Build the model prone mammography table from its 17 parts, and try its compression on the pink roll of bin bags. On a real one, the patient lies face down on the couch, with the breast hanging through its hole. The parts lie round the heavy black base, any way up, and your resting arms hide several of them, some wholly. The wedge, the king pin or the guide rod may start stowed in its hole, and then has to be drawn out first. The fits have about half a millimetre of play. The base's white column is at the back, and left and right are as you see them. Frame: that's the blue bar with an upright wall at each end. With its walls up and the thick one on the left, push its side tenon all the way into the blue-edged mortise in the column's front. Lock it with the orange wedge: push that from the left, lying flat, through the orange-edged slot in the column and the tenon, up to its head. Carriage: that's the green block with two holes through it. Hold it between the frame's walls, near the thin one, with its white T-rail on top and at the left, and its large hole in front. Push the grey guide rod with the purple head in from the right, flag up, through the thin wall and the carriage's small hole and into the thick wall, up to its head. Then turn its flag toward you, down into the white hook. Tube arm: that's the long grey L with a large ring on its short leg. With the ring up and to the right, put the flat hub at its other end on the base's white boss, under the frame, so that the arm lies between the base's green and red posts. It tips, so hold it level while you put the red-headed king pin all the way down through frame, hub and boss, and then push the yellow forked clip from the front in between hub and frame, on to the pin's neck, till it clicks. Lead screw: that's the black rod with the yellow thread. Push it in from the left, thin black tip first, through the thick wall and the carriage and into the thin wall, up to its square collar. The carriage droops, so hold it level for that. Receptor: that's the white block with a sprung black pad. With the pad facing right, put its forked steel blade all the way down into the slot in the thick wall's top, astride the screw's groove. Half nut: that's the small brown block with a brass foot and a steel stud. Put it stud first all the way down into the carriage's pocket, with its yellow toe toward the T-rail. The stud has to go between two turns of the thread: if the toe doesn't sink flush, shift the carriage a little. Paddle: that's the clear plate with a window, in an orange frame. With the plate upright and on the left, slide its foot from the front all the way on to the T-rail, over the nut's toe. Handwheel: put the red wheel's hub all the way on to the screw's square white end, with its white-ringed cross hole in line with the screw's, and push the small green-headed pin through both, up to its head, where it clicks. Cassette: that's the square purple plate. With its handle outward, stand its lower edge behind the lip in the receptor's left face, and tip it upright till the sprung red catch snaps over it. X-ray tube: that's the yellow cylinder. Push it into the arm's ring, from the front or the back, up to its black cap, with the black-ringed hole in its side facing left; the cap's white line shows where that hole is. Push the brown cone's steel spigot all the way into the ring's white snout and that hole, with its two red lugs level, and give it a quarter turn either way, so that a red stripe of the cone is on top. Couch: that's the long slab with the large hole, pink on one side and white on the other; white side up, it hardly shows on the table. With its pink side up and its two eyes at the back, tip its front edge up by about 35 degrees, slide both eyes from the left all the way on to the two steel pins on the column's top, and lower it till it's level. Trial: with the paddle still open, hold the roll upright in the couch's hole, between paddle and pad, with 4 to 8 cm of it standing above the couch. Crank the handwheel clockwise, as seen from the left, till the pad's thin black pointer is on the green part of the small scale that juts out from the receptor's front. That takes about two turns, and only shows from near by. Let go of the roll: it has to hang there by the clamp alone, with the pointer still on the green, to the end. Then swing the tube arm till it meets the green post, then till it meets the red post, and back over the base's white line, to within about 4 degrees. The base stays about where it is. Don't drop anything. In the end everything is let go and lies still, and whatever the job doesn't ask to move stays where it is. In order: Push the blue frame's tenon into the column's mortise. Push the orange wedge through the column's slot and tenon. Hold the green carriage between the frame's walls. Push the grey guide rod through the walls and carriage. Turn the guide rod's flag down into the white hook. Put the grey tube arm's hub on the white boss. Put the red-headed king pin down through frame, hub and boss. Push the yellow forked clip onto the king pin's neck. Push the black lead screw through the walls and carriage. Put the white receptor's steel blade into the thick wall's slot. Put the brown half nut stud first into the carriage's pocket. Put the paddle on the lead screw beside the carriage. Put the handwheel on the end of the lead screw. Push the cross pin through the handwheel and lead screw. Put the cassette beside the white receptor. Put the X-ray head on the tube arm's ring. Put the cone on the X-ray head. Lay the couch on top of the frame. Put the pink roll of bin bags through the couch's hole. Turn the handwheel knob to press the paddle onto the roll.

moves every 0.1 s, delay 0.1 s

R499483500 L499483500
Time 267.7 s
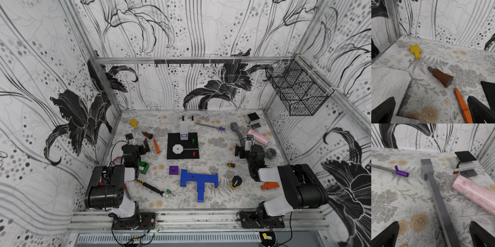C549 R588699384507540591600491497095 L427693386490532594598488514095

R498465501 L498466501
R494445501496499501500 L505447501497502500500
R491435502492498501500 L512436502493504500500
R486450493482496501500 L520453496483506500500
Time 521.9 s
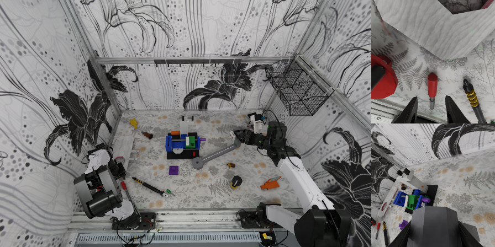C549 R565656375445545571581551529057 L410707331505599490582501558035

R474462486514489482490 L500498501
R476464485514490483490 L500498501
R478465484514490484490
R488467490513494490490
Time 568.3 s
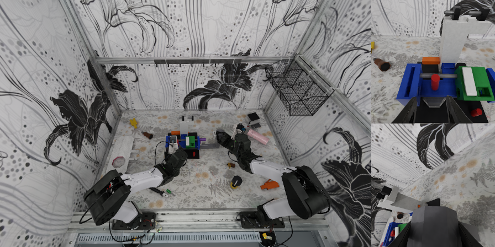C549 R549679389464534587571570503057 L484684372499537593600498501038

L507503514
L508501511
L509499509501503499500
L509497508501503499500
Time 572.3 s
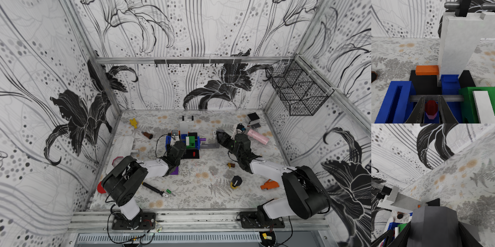C549 R549679389464534587571570503057 L486689387501538593600498500016

L502510500
L501511500
L501513500
L501515500
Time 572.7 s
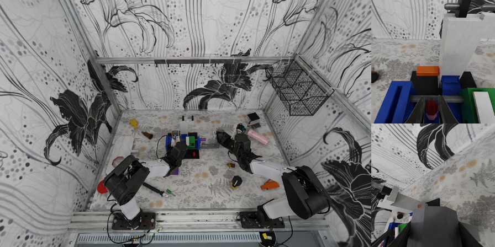C549 R549679389464534587571570503057 L486690387499536593600499502016

L500518500
L500519499497500501490
L499521498496501502490
L499521498495502501490
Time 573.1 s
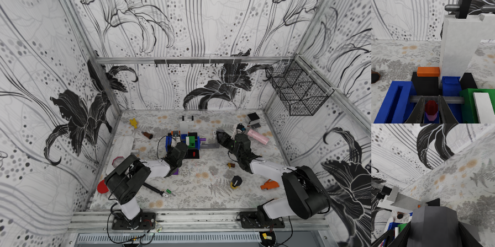C549 R549679389464534587571570503057 L486689387497534594600500503016

L500521498495502501490
L500521498495502501490
L500521498495502501490
L499522498495502501490
L499521498495502501490
L500521498495502501490
L500521498495502501490
L500521498495502501490
L500522498495502501490
L500521498495502501490
L499521498495502501490
L500521498495502501490
L500500500500500500490
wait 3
L501496500
R500500499 L501491500
L501483500506501500490
L501474500513501500490
L501466500519501500490
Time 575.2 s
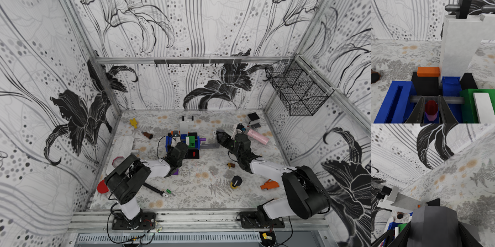C549 R549679389464534587571570503057 L486689387497534594600500503016

L500460501523501500490
L499458503523499498490
L499454503523498497490
L499450503524497496490
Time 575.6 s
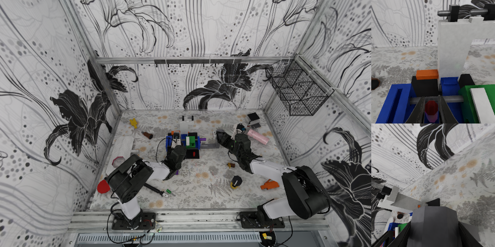C549 R549679389464533587571570503057 L487689386500526597600504498016

L499449503524497495490
L498448503524496493490
L498445503524496492490
L498447503522496491490
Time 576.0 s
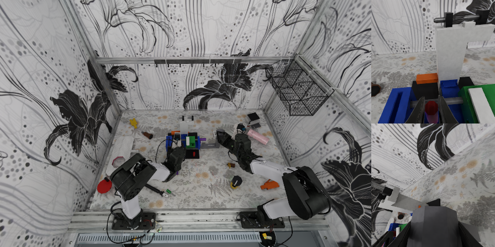C549 R549679389464533587571571503057 L487688386501520598600508497016

L498449503521496491490
L498451503520496490490
L498452503519496490490
L498452503518496489490
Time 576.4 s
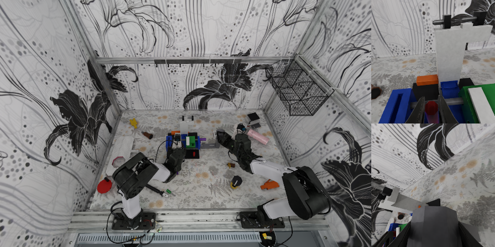C549 R549679389464533587571571502057 L487688386501517599600509497016

L498452503518496489490
L498452503517496489490
L498452503517496489490
L498452503517497489490
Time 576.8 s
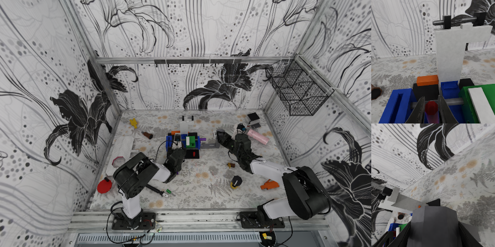C549 R549679389464533587571571502057 L487688386501516599600510497016

L498453503517497489490
L498453503517497489490
L498454503517497489490
R500503500 L499460503514498489490
R500503500 L499461503514498488490
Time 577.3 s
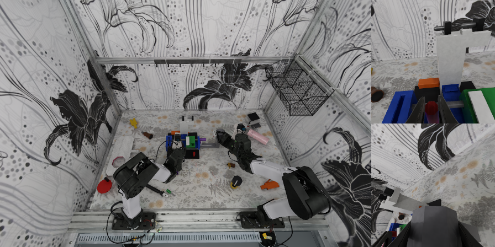C549 R549678389464532587570571503057 L487686386500514599599511498016

R500503500 L499461503514498488490
R500503500 L499462503514498488490
R500503500 L499462502514498488490
R501503500 L499462502514498488490
R501503500 L500462502513498488490
R501503500 L500463502513498488490
R501503500 L500463502513498488490
R501503500 L500463502513498488490
R501502500 L500463502513499488490
R501502500 L500463502513499488490
R501502500 L500464503513499488490
R501502500 L503483502508502491490
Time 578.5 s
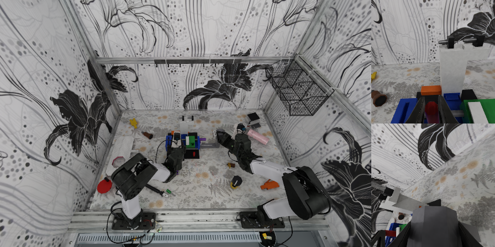C549 R549678389464532587571571503057 L486681387498508600600508502016

L512546500490508507500
L521598504474511522500
L524601506472512525500
R500500500 L500500500500500500500
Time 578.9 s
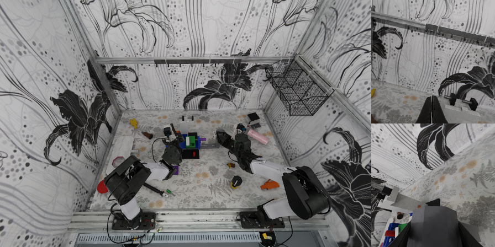C549 R549679389464533587571570503057 L481654386486480597597479510000

L500500500500500500500
L501494500
L508511503496503505500
L512520506492504509500
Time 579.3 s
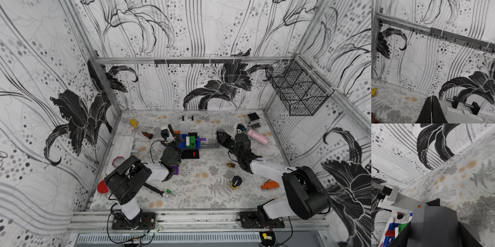C549 R549679389464533587571570503057 L478653385483478596596474511000

L513523507491504510500
L514525508490505511500
L515525508490505511500
L515525508490505511500
